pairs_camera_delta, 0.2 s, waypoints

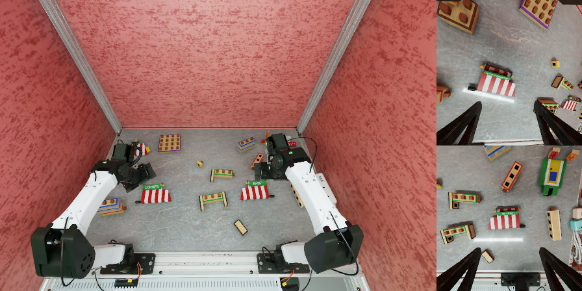R 208 123 799, -1 35 94, 100 0 1, 93. L -316 147 838, 14 30 95, 87 -50 3, 84. Camera 893, 1 -63 -77

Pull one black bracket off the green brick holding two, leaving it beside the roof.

R: position x=+0 y=+0 z=+0 rotation rx=+0.0 ry=+0.1 rz=+0.0 | L: position x=+36 y=-16 z=-5 rotation rx=+8.0 ry=+12.8 rz=+10.8 grip=+1
